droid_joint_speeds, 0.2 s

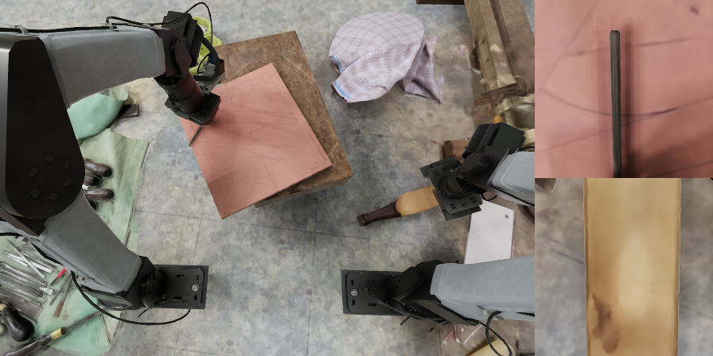R joints -27 99 32 -8 14 42, 223 -401 -40, 11 -32 -94, -95 -31 0, 81. L joints -9 114 74 -43 2 15, 374 173 24, 11 -6 -99, -41 -91 1, 17. Camera 65 10 554, 29 2 -96, 3 -100 -1

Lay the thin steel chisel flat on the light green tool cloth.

[-0.01, 0.50, -0.10, 0.60, 0.00, -0.01, 0.14, 0.01, 0.00, 0.00, 0.02, 0.03, 0.01, 1.00]
